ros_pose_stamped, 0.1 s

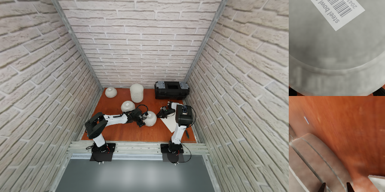R 300 -203 36, -7 78 -62, -35 -61 -71, 23. L 246 -41 48, 24 -54 -80, -91 -42 0, 93. Camera -112 -50 877, 64 0 -77, 1 -100 1
right_pose: {position: {x: 0.3002, y: -0.2033, z: 0.0360}, orientation: {x: -0.890, y: 0.144, z: 0.109, w: 0.419}}
right_gripper: {position: 0.0234}
left_pose: {position: {x: 0.2461, y: -0.0413, z: 0.0484}, orientation: {x: 0.799, y: -0.513, z: 0.262, w: 0.170}}
left_gripper: {position: 0.0934}

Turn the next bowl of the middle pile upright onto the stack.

right_pose: {position: {x: 0.3019, y: -0.2023, z: 0.0428}, orientation: {x: -0.889, y: 0.134, z: 0.100, w: 0.426}}
right_gripper: {position: 0.0245}
left_pose: {position: {x: 0.2459, y: -0.0392, z: 0.0467}, orientation: {x: 0.801, y: -0.509, z: 0.263, w: 0.171}}
